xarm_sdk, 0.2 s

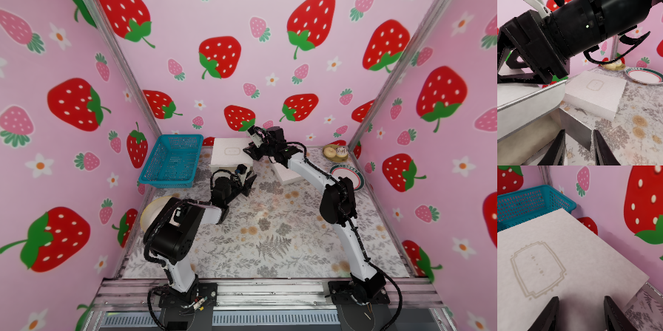R 566 85 188, 56 71 -43, 79 -61 1, 45. L 423 71 154, 73 -67 -10, -68 -74 0, 28. Camera -51 89 798, 64 -1 -77, -1 -100 0
right.set_servo_cartesian([565.6, 84.9, 188.2, 178.8, -64.7, 53.3])
right.set_gripper_position(401)
left.set_servo_cartesian([423.5, 70.6, 154.2, -177.8, -84.4, -44.7])
left.set_gripper_position(253)

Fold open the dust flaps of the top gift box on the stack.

right.set_servo_cartesian([563.7, 84.1, 178.4, 180.1, -63.0, 51.7])
right.set_gripper_position(410)
left.set_servo_cartesian([419.2, 45.4, 153.8, -179.0, -84.6, -43.6])
left.set_gripper_position(254)
